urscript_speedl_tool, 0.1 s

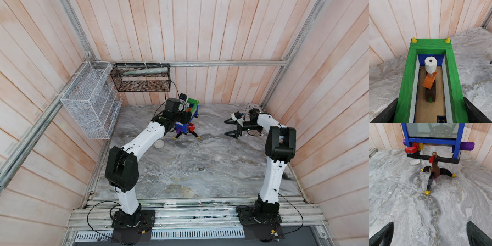R 253 757 575, -95 30 13, 14 3 99, 92. L -4 642 598, 39 52 76, 89 -1 -46, 78. Camera 880, 0 78 63, 100 0 0

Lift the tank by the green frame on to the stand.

speedl(in_tool([0.000, 0.000, 0.000, 0.00, 0.00, 0.00]), a=5) # right
rq_move(0) # right
speedl(in_tool([-0.008, -0.003, 0.005, 0.00, 0.00, 0.00]), a=5) # left
rq_move(79) # left
